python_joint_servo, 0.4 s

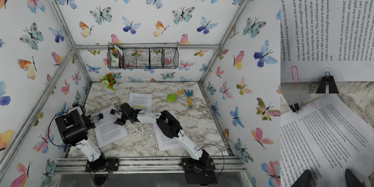R joints 56 148 111 -6 -20 -18, 318 258 15, 12 76 -63, 99 -14 2, 60. L joints 30 104 59 -49 11 95, 256 426 15, 4 -18 -98, -90 -44 5, 7. Camera -123 67 890, 63 -1 -78, -1 -100 0
right.servo_j([0.969, 2.580, 1.941, -0.109, -0.344, -0.322])
right.gripper.move(0.060)
left.servo_j([0.532, 1.818, 1.031, -0.850, 0.186, 1.653])
left.gripper.move(0.007)

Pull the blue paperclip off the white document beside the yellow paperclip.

right.servo_j([0.968, 2.606, 1.925, -0.138, -0.323, -0.328])
right.gripper.move(0.059)
left.servo_j([0.616, 1.812, 1.126, -0.959, 0.172, 1.740])
left.gripper.move(0.003)
